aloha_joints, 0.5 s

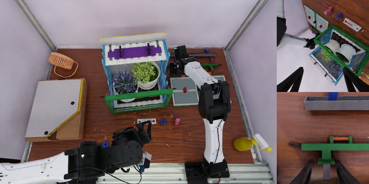R joints 9 137 108 -36 4 10, 553 -219 14, 44 0 -90, -1 -100 0, 49. L joints -81 68 69 -45 -37 94, 149 7 282, 67 -49 -56, -6 72 -69, 83. Camera 9 11 875, 42 0 -91, -2 -100 -1
[-1.410, 1.183, 1.205, -0.780, -0.640, 1.641, 0.90, 0.166, 2.387, 1.882, -0.621, 0.077, 0.173, 0.53]

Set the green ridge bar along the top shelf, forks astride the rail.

[-1.410, 1.183, 1.205, -0.780, -0.640, 1.641, 0.91, 0.154, 2.396, 1.910, -0.618, 0.072, 0.173, 0.54]
